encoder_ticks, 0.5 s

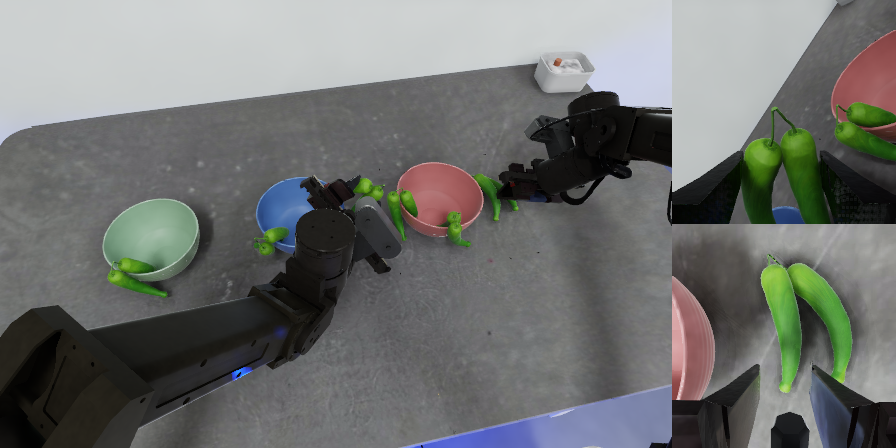R joints -13 120 87 -37 -22 -6, 468 -351 54, 38 30 -88, 0 -95 -32, 30. L joints -44 117 67 42 -13 45, 440 -75 152, 84 -52 -18, -48 -52 -71, 46. Camera 75 35 607, 57 -11 -81, -18 -98 0
1896,3409,3040,1625,1798,1976,30,1545,3384,2810,2522,1898,2563,46

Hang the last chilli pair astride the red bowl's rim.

1910,3455,3029,1685,1804,1997,26,1566,3417,2727,2613,1947,2547,2
